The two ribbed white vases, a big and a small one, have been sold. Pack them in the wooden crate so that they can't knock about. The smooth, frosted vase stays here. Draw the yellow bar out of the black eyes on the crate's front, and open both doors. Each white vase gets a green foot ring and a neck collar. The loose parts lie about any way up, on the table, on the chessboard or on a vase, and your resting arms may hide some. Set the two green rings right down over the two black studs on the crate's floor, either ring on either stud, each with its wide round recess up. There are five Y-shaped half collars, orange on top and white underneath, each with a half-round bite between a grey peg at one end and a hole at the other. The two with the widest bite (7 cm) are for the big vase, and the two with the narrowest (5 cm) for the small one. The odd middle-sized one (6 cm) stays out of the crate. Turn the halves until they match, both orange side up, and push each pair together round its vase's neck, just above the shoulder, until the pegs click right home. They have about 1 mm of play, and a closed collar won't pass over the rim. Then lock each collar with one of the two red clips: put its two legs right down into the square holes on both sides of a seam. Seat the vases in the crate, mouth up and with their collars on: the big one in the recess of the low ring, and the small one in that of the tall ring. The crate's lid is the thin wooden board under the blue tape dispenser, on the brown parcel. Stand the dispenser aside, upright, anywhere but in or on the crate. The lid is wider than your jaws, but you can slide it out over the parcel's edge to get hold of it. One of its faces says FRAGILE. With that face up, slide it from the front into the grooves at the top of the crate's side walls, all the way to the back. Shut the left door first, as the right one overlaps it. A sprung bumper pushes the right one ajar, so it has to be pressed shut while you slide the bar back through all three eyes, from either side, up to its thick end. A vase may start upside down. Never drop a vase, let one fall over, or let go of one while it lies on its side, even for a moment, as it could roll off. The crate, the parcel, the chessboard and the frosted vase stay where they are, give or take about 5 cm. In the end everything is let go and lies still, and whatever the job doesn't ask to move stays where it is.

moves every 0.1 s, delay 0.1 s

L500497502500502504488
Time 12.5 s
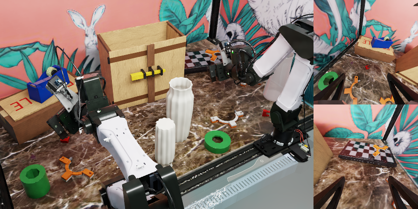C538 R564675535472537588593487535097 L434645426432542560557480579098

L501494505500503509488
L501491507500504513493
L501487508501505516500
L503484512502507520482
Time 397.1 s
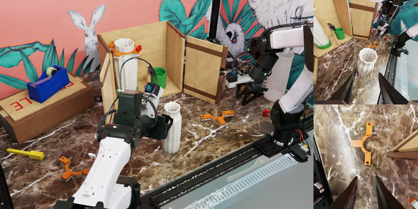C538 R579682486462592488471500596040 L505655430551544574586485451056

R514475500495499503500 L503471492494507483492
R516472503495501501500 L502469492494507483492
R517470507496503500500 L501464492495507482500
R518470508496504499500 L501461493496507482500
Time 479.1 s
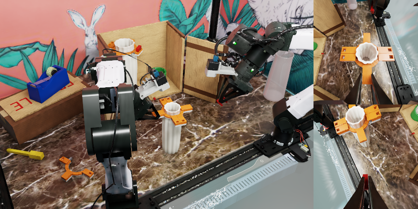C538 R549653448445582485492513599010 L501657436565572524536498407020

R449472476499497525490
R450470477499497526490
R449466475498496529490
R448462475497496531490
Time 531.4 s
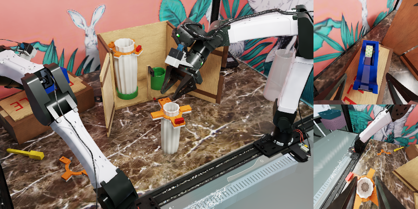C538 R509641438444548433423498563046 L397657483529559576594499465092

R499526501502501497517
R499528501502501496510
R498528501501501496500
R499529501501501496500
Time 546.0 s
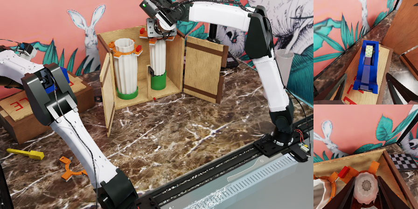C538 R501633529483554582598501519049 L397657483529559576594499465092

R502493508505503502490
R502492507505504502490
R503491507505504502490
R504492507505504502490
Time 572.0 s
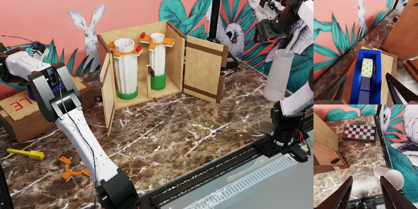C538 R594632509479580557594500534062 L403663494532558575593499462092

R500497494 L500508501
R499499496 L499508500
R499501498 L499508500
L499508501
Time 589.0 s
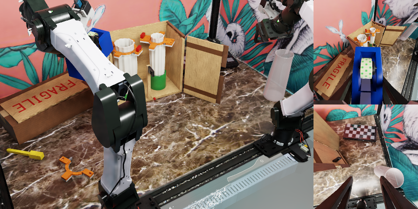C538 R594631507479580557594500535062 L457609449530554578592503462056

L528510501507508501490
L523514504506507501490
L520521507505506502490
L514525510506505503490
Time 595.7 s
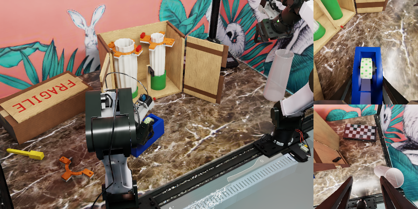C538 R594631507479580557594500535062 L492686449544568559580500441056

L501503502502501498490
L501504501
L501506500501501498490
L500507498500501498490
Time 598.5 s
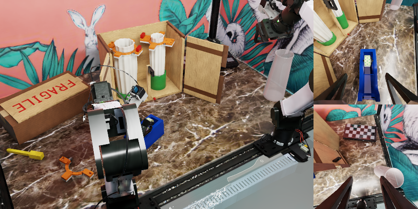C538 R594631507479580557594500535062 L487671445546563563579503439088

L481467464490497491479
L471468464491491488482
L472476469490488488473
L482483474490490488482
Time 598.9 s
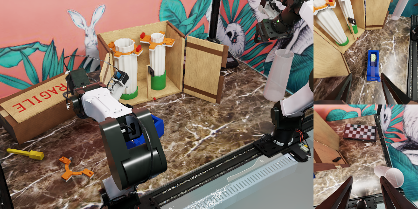C538 R594631507479580557594500535062 L474656441542559569585502447063

L490488479489491488490
L489489483489490488500
L484491487488487489485
L483494489488486489485
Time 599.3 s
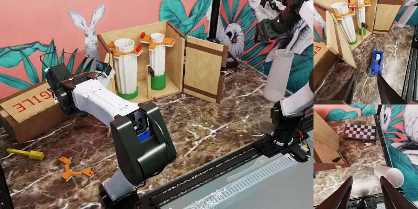C538 R594631507479580557594500535062 L466647439536557574590498457046

L482496490487484489491
L480498490486483488500
L474497495487481490500
L469497498488479491500
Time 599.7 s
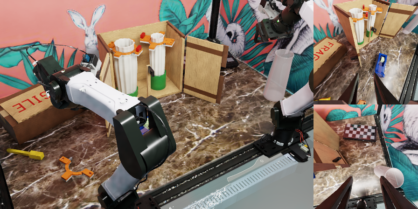C538 R594631507479580557594500535062 L458641440528556578595494470035

L466498501489479493500
L461500503489477493500
L457502506489476493500
L462506504489478493500
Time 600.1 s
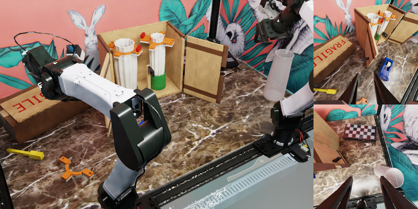C538 R594631507479580557594500535062 L448636443517558580599489487035

L461509506489477493500
L459511507490477494500
L460512507490478494500
L459515510490478495500
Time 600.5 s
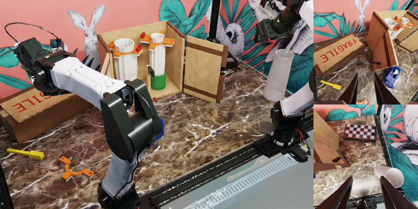C538 R594631507479580557594500535062 L437635447505560580599485505035

L458517511490478495500
L459518512490478496500
L459520513490478496500
L459522514490479497500
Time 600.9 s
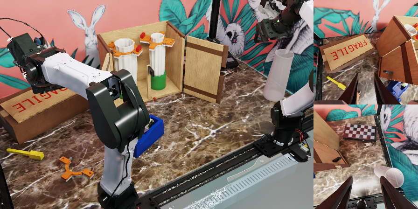C538 R594631507479580557594500535062 L424637453493563578596483523035

L456523515490478498500
L468520507491483498500
L469522507491483499500
L468524509491483499500
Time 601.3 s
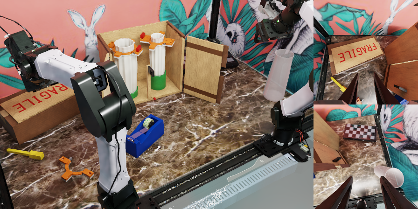C538 R594631507479580557594500535062 L414641459482565574591483537035

L463527515491482499500
L462533518490482499500
L463534517489481499500
L464533517490482500500
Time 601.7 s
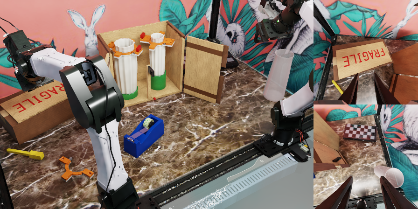C538 R594631507479580557594500535062 L404647467474568569586484549035

L467533518490483501500
L469535518489483502500
L471537519488484502500
L475538520487485502500
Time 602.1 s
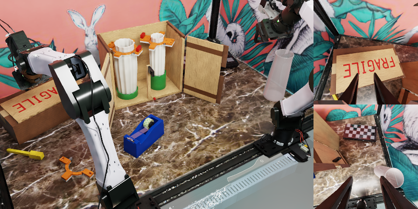C538 R594631507479580557594500535062 L396654477466570563580487558035

L478540520487486502500
L480540519487487502500
L485541517486489501500
L489539514485491501500
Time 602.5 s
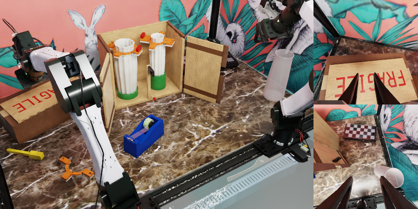C538 R594631507479580557594500535062 L390662488459571557576491565035

L493537508485492501500
L497533498485493500500
L498526494487493499500
L497520493489494500500
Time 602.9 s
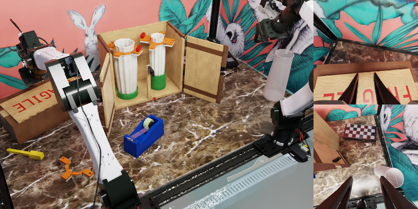C538 R594631507479580557594500535062 L388667497456572554574495567035

L497516494491495500500
L499518494490496500500
L499520494490496499500
L499522492490496499500
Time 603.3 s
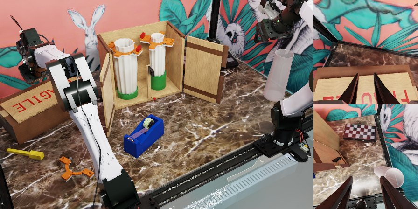C538 R594631507479580557594500535062 L386664500454570555574496567035

L500520490490496499500
L500518490491496499500
L500518490491496499500
L500518489491496499500
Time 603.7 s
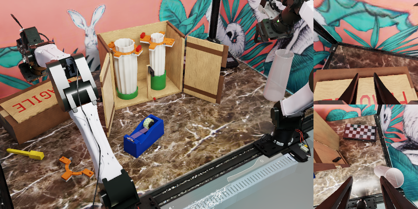C538 R594631507479580557594500535062 L386664500454569556574496567035

L500520489491496498500
L500520489491496498500
L500520489491496498500
L500520488491496498500
L500521488491496498500
L500520489491496498500
L500520489491496498500
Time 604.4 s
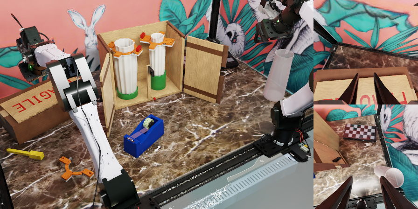C538 R594631507479580557594500535062 L386663500453569555574496567035

L501520489491497498500
L501519489491497498500
L501518489492497498500
L501518489492497499500
L501518490492497499500
L501519490492497499500
L501518490492497498500
L501518490492497498500
L501518490492497498500
L501518490492497498500
L501518490492497498500
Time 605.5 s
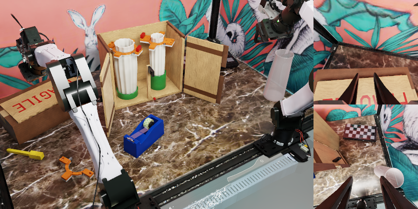C538 R594631507479580557594500535062 L386664500453570554573496568035

L501517490493497499500
L502512493494498499500
L501506495497499500500
L501505496
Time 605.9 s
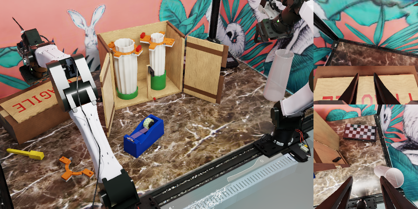C538 R594631507479580557594500535062 L386667499453573550572499569035

L500504497
L500504497
L500504497
L500504498
L501504497
L500504497
L501504498
L501504498
L501503498
L501503498
L501503498
L501504498
L501503498
L501503498
L501503498
L501503498
L501503498
L501503498
L501503498
L500502498
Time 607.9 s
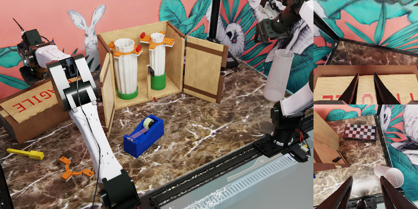C538 R594631507479580557594500535062 L386668498453573549572500570035

hold
L499498500
L499497500
L499497500
L499497500
L499497500
L499497500
L499497500
L496502503500500499500
L493507506499500498500
L490510509
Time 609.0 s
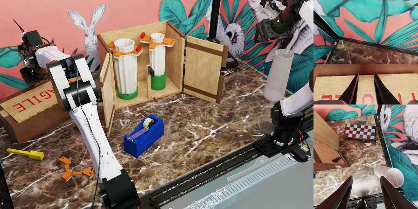C538 R594631507479580557594500535062 L386669498453574548572500570035

L490514509
L496522502498500497500
L501528498497501496500
L509527490495501493500
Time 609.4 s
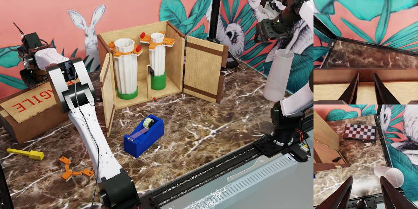C538 R594631507479580557594500535062 L385674500454575547572501570035

L515527484492501490500
L518527483491501488500
L523530480488502485500
L526519479490502487500
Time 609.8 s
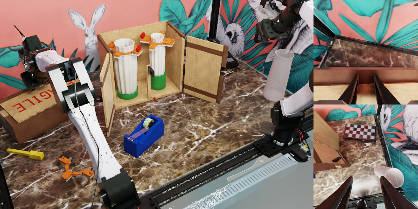C538 R594631507479580557594500535062 L385676500454575547572501570035

L529507477493502488500
L530506475494502489500
L527506474495501492500
L525508476496501494500
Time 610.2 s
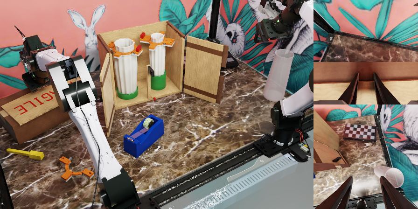C538 R594631507479580557594500535062 L388675496457578545572499570035

L524508476496500495500
L515503484497501498500
L506497492498502502500
L498486501501502504500
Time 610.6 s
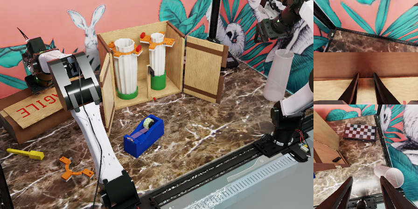C538 R594631507479580557594500535062 L392674492457578546572499570035

L493474507504502507500
L489483508503501505500
L486493510502501504500
L482492513502501503500
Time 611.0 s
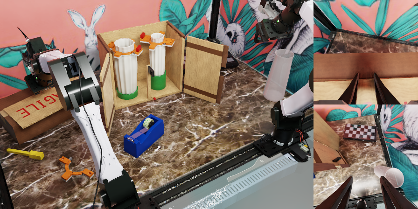C538 R594631507479580557594500535062 L391673493455576547573501569035

L481496513
L487508507499501500500
L493518500
L502525492496500495500
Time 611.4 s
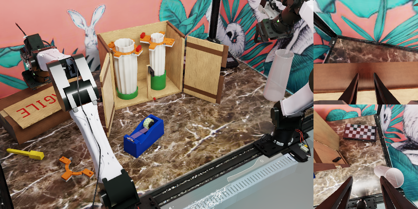C538 R594631507479580557594500535062 L388672497454574548573501568035

L507531488494500492500
L512528485493499489500
L518529481491499487500
L520520479491499487500
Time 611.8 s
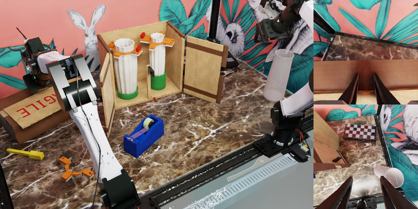C538 R594631507479580557594500535062 L388676496455576547573501569035

L522511477491499488500
L526508477493500490500
L529505477495501492500
L528506475496501494500
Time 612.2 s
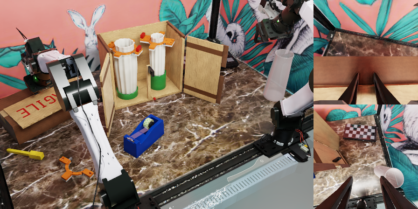C538 R594631507479580557594500535062 L391676493457578545572500570035

L527507476497501495500
L515498487499501499500
L504489497502501502500
L496481505504500504500
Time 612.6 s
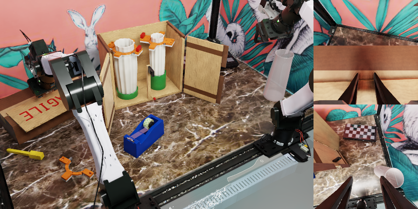C538 R594631507479580557594500535062 L395675488457578545572500570035

L492472509507500506500
L490467510508500507500
L490462510508500507500
L497458503506500505500
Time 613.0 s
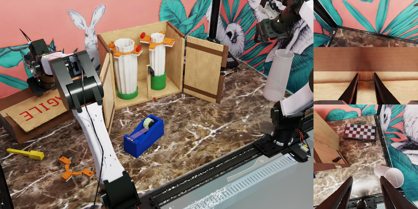C538 R594631507479580557594500535062 L394674489455577546571500570035

L504454498504500504500
L508461493502501502500
L510467493
L509475493501501501500
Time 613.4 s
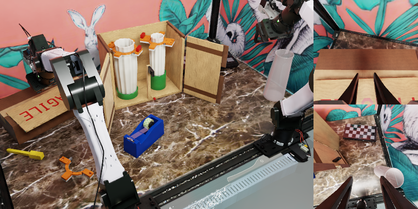C538 R594631507479580557594500535062 L395668489454576547571500570035

L507483494
L506491495
L504495496499500499500
L503495497
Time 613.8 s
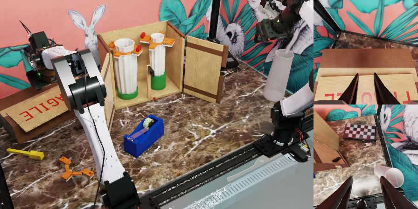C538 R594631507479580557594500535062 L396666488454576547572500570035

L503493498
L502492499
L502492499
L502492499
L502492499
L502492499
L502492499
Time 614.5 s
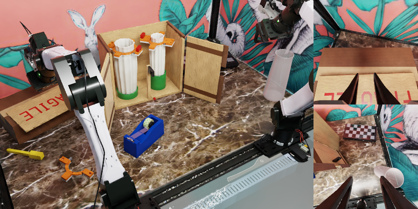C538 R594631507479580557594500535062 L396667487455576546572500570035

L501492500
L501491500
L500491500
L500491500
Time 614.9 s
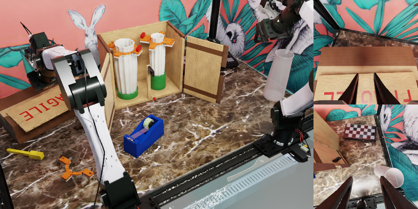C538 R594631507479580557594500535062 L397667487455577546572500570035

L500491500
L500491501
L503475504505502505500
L506460507509505509500
L516450503512511514500
L524447500513516517500
L523455497511520520500
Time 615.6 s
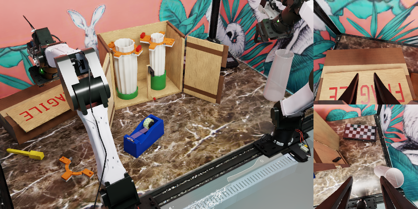C538 R594631507479580557594500535062 L401659486453571552575502566035

L517462500511522521500
L508473499509521523500
L502480497507520524500
L500482496506520526500
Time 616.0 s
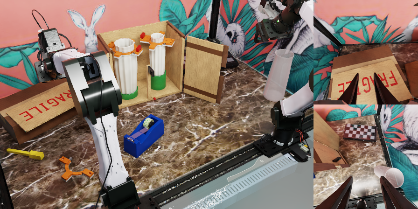C538 R594631507479580557594500535062 L408651483452559565585512552035

L497481495506519528500
L497480493506519529500
L498481493506519530500
L499482491506518531500
